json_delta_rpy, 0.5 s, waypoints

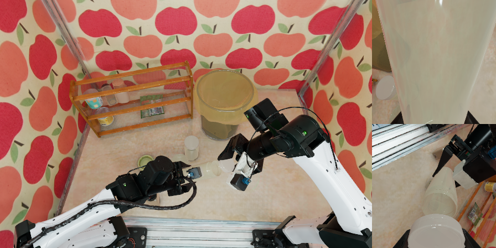R 169 -76 331, 1 57 -82, 42 74 52, 54. L 175 40 211, 43 -68 -59, -90 -25 -36, 54. Camera -97 33 919, 57 3 -82, 2 -100 -2

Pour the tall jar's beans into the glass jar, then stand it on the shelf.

{"right": {"position": {"x": -0.1, "y": 0.2, "z": 0.1}, "grip": 0.39}, "left": {"position": {"x": -4.5, "y": -18.2, "z": -8.4}, "rotation": {"roll": -7.5, "pitch": 6.2, "yaw": 0.1}, "grip": 0.39}}
